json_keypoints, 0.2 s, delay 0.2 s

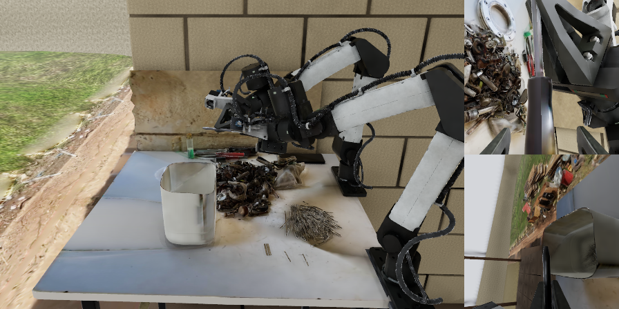R 396 -67 232, 67 69 -27, 7 -43 -90, 7. L 286 -58 221, 40 -85 -35, -11 -42 90, 62. Camera 316 879 546, 4 -92 -38, -100 -5 0
{"right": {"points": [315.6, -149.6, 265.2, 395.1, -61.2, 244.3, 397.1, -72.7, 220.3]}, "left": {"points": [238.2, 44.2, 263.5, 281.2, -74.9, 258.2, 290.1, -40.3, 184.5]}}

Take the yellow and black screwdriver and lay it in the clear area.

{"right": {"points": [315.7, -149.6, 265.6, 395.5, -62.6, 241.8, 397.0, -71.3, 223.9]}, "left": {"points": [239.6, 44.8, 263.1, 285.1, -72.4, 254.8, 293.4, -39.1, 186.0]}}
